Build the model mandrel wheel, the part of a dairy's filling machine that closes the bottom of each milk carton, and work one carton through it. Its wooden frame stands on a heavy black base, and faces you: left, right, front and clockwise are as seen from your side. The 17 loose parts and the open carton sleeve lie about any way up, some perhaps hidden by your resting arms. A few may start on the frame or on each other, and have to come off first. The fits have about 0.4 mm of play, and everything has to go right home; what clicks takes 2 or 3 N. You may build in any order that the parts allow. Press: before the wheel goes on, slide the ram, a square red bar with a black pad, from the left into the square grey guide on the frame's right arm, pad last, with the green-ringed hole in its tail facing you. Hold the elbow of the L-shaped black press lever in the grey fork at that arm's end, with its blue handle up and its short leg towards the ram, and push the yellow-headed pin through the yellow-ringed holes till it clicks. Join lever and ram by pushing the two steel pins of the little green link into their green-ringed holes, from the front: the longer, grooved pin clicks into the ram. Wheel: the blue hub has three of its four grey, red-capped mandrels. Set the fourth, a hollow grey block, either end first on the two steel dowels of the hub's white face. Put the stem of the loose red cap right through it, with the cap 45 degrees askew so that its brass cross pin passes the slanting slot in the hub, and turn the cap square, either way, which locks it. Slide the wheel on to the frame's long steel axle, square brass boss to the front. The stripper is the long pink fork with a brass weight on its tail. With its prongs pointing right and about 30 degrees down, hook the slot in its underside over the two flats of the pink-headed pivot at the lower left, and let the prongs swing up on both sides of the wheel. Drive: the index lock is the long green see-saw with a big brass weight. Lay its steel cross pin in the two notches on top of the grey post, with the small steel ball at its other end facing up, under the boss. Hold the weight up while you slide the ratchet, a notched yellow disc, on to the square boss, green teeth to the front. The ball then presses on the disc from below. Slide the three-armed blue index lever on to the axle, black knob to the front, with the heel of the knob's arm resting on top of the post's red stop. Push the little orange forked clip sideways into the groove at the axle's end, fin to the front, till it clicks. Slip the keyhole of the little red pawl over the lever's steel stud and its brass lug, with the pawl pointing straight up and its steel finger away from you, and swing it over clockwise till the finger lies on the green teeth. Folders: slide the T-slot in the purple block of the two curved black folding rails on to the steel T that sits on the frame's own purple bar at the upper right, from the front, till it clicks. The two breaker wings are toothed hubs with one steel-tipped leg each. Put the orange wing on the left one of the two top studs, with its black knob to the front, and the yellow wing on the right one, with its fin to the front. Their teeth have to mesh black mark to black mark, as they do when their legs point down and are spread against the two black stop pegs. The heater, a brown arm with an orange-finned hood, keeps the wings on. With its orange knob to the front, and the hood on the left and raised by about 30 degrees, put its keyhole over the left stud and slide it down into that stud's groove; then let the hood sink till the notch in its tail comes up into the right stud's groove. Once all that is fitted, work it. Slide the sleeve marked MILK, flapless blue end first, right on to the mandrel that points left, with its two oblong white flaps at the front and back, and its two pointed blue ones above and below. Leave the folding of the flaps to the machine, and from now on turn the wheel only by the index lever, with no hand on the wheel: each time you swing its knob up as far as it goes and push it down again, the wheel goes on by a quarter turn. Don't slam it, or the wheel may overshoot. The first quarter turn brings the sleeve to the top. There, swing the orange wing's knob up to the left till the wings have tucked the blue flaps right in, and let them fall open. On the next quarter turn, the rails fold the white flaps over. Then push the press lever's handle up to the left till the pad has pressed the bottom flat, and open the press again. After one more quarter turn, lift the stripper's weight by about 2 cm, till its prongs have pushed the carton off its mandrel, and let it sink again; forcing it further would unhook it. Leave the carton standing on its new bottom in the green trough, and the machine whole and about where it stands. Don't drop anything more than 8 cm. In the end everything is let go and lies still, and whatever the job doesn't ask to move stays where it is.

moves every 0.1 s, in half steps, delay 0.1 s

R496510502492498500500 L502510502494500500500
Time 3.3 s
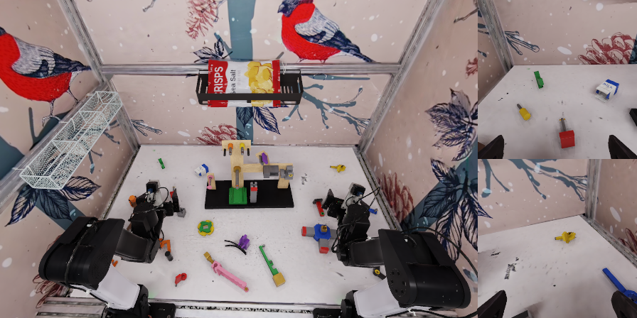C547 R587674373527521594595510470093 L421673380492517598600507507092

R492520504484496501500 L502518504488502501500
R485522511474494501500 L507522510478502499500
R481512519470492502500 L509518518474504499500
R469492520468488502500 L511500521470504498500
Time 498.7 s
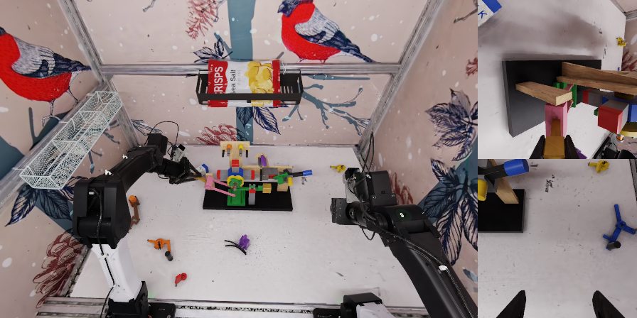C547 R569650343504581559600499494058 L455668391570568522570429496016

L486522499495496510490
L486522497495496510490
L486522497495496510490
L486522497495496510490
L486522497495496510490
L486522499495496510490
L486520499495496510490
L488520499495496510490
L488520497495496510490
L488520499495496510490
L486520499495496510490
L488520499495496510490
L488520497495496510490
L496508502498498496490
L506496506503502482490
L504498506502502468490
L502502508502502458490
L501504510501502450490
L499504510503504446490
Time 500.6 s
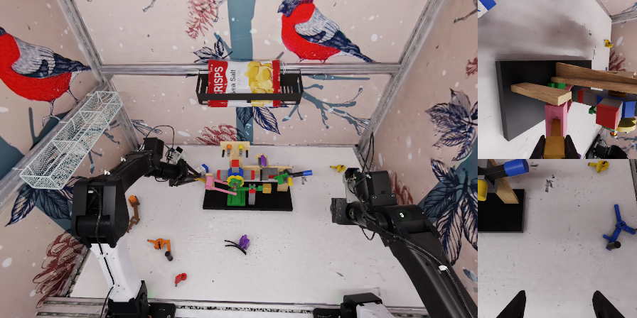C547 R569650343504581559600499494058 L454669391579558523560420496016

L499504510503504446490
L499504512503504446490
L499502512503502450490
L497502512504502454490
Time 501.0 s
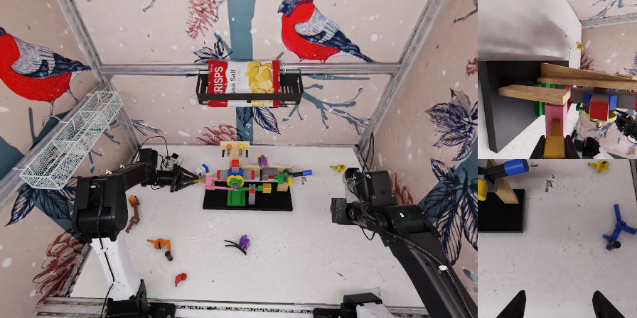C547 R569650343504581559600499494058 L453671391591534522535406498016

L499500510504502462490
L497498510504502468490
L496500508503502476490
L496502506501502482490
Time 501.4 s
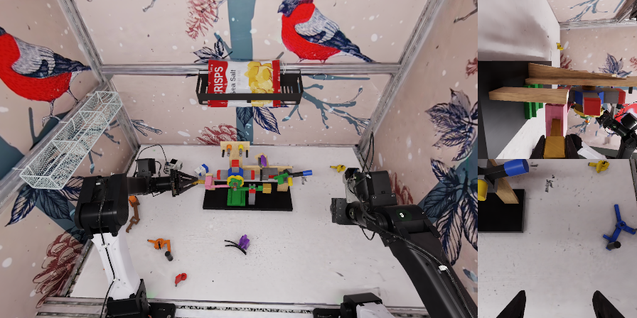C547 R569650343504581559600499494058 L452673391596515522516401498016

L498504504499500488490
L498506500498500492490
L498506502
L498504502
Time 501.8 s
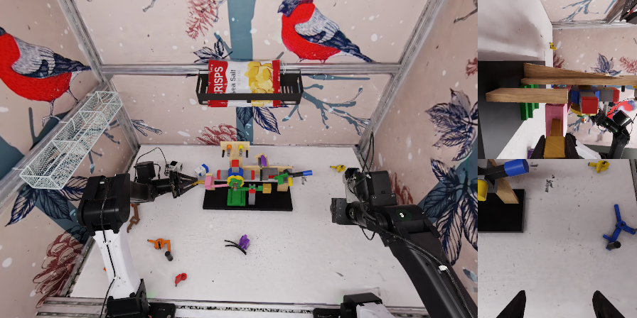C547 R569650343504581559600499494058 L452674391597509522510401498016

L498504502
L498504502
L498504502
L498504502
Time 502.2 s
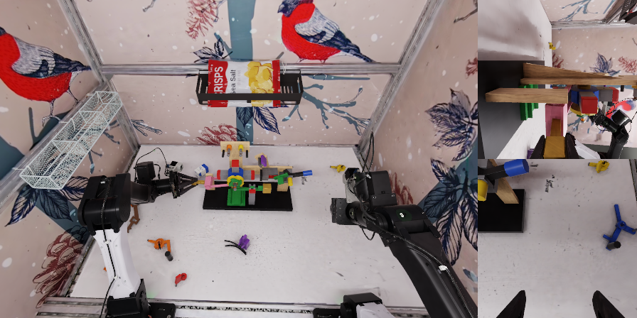C547 R569650343504581559600499494058 L452674391597509522509400498016

L498504502
L498504502
L498504502
L498504502
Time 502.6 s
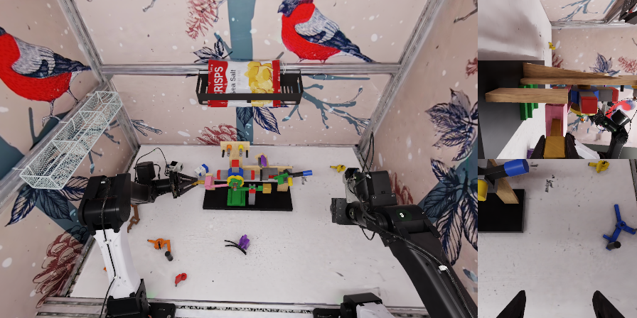C547 R569650343504581559600499494058 L452674391597508521509400498016

L498504502
L498504502
L498504502
hold
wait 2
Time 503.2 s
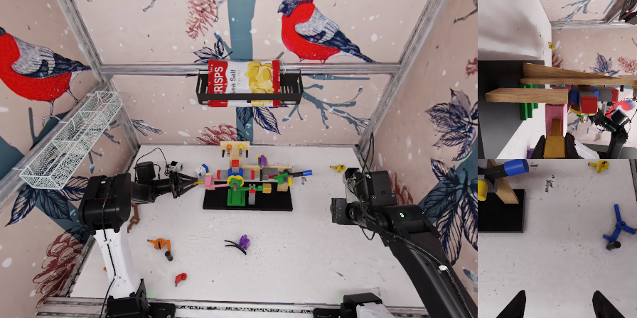C547 R569650343504581559600499494058 L452674391597508521509400499016

hold
L498502500500498500514
L498502500500498500505
L500502500500500500522
L506488498504504500515
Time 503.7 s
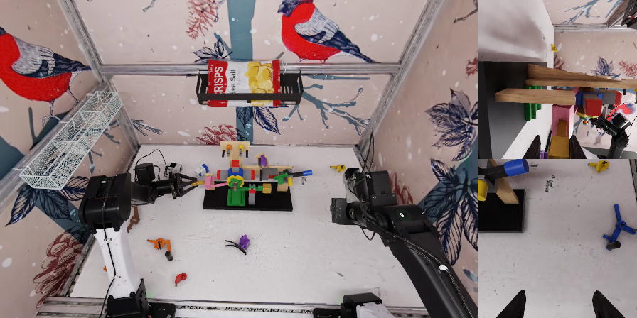C547 R569650343504581559600499494058 L451676392597509524509400501026

L506488496502504498511
L506482494506506498500
L508478494508506498500
L508478494508506498500
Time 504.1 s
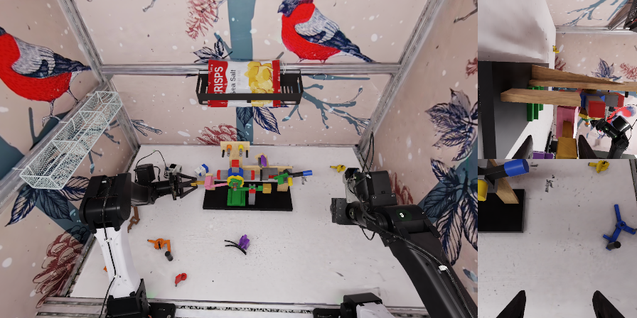C547 R569650343504581559600499494058 L451678392596510524510401503039

L508476494508506498500
L508478494508506498500
L510478493508506500500
L508478494508506500500
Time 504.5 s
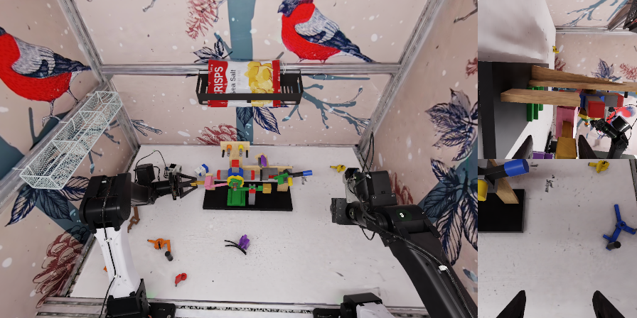C547 R569650343504581559600499494058 L451677392596510524510401503039

L510478493508506500500
L510476493510506497500
L510476493510506497500
L510476493510506497500
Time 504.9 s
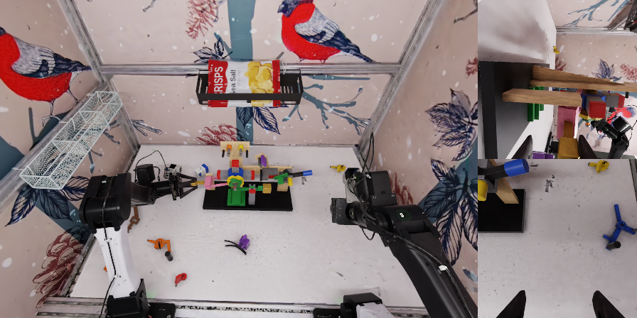C547 R569650343504581559600499494058 L451678392596510525510401503039

L510476493508508498500
L510476493508508498500
L510476493508508498500
L510476493510508499500
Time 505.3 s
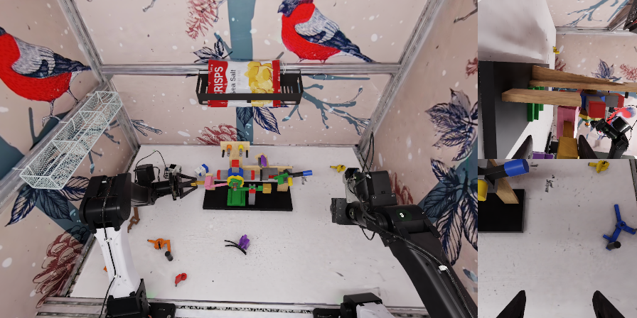C547 R569650343504581559600499494058 L451678392596510525510401504039

L510476493510508499500
L510474495510508497500
L510474493508508498500
L510474493508506498500
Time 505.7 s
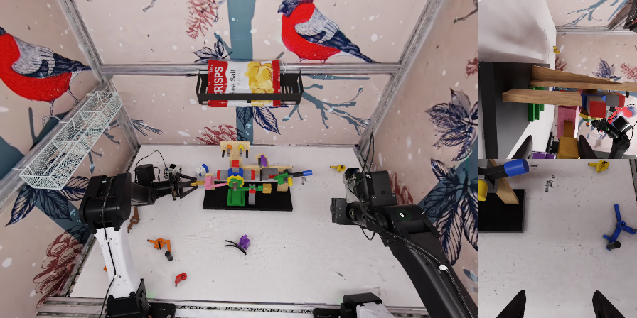C547 R569650343504581559600499494058 L451678392596510525510401503039

L510476493508506498500
L510474493508508498500
L510476493508508498500
L510476493508508498500
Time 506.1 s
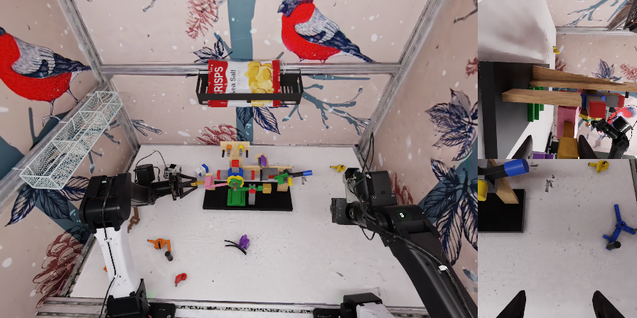C547 R569650343504581559600499494058 L451678392596510525510401503039

L510474493508508498500
L510474493508508498500
L510474493508508498500
L510474495508508498500
L510476493508508498500
L508476494508508498500
L510476495508508498500
L510476495508508498500
L508476494508508498500
L508476496508508498500
L508476494508506498500
L510476493508506498500
L510476493508506498500
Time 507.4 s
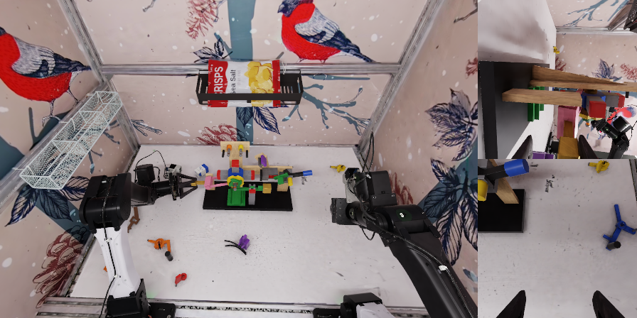C547 R569650343504581559600499494058 L451678392596510525510401503039

L508476494508506498500
L510478493508508498500
L510478493508508498500
L510478493508508498500
L510478493508508498500
L510478493508508498500
L510478493508508498500
L508478494508506500500
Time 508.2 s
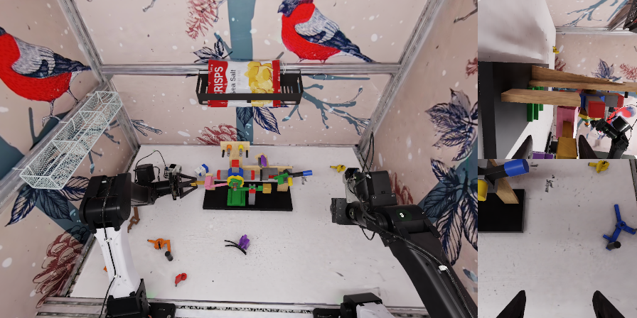C547 R569650343504581559600499494058 L451678392596510524510401503039

L504480496508504500500
L504480498506502500500
L504480500506502500500
L504480500506502500500
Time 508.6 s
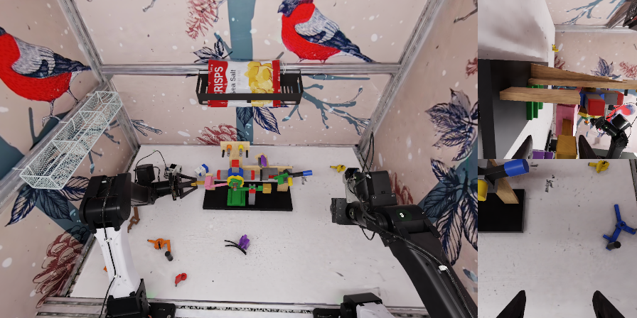C547 R569650343504581559600499494058 L451677391597509523509400503039

L502480500506502500500
L504480500506502500500
L504480500506502500500
L502480500506502500500
L502480500506502500500
R511504511492500498500 L498488496504502500500
R521510525484502497500 L494496494502502500500
R549522553470506496494 L485492491502504500500
R572536574458512496494 L477484487504506500500
R594554581450514501492 L467482486
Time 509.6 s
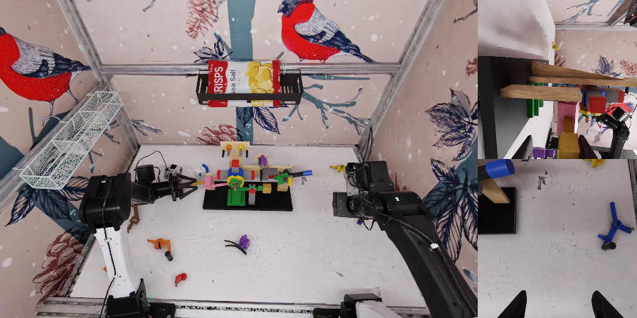C547 R574652349508586551599497490055 L450678391597510522509400502039

R602568577448514505495 L465480482
R607576556452512509500 L471486480500500500500
R606584544455510512500 L475492477496498504500
R606598528459510516500 L481500477489494515507
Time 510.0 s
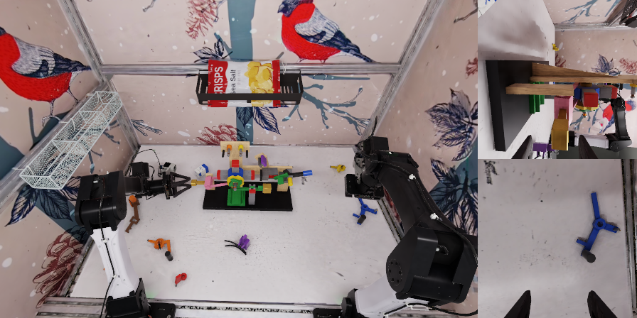C547 R592664364511596525598495479049 L445676391597510522511401500039

R605604520461510518500 L481502479485490525507
R587604507469508518500 L483506473482486537507
R568600500475506515500 L480500467482484547500
R532576490483500513500 L476502455479482553505
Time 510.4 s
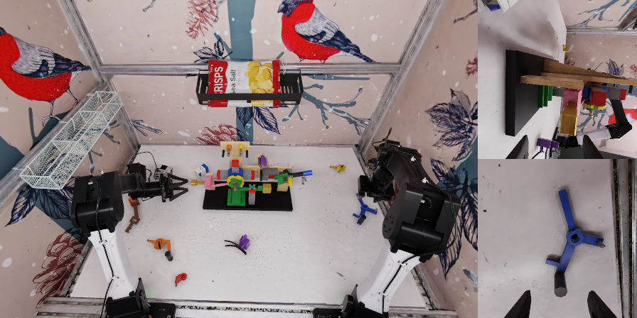C547 R610681369505600506596497471049 L442677388594522525521402507047

R510554491488498509500 L471512447475480555500
R500528494494496506500 L460526434469478560505
R496516492496498506500 L450536423465476564500
R493516486494498506500 L433538401460472574505
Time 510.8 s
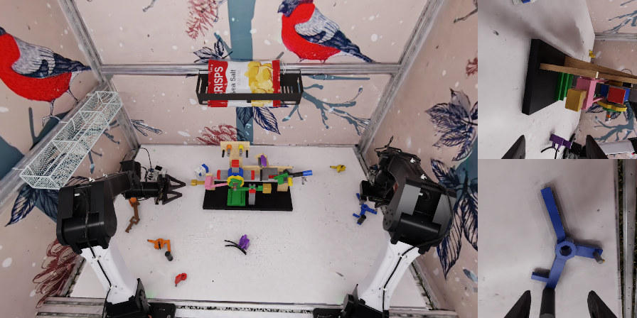C547 R614688369503600503596498471049 L439676381583548530545412516053

R491516484492498506500 L420538382456472580500
R491516482490498507500 L407532361454470587505
R491516480490498509500 L396530345453470591500
R491516480490498509500 L396524343459476588500
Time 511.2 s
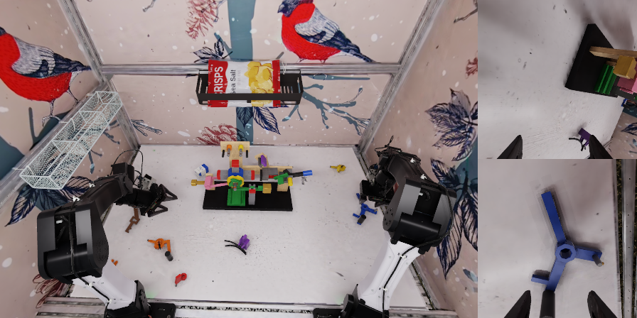C547 R614688370504600504596498471049 L429678366556578529571438533058

R491516482490498509500 L400514349464482584500
R491516482490500507500 L424488390486498577500
R491516482490500507500 L448464429506514570500
R491516482490500507500 L483428473529534563500
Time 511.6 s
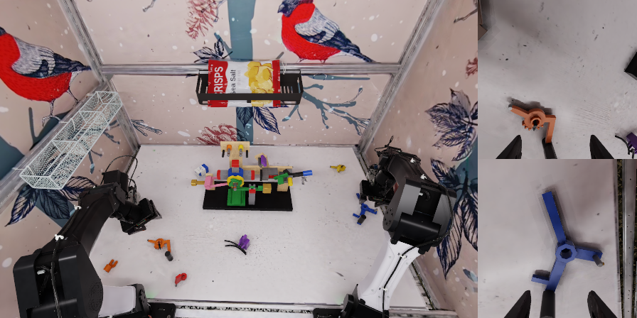C547 R614688370503600504596498471049 L418676349520595524586471542059

R491516480490500507500 L506404500543548558500
R491516480490500507500 L520388509551550551500
R493516484492500506500 L525374513557550547500
R493514484492500506500 L518392507550536537500
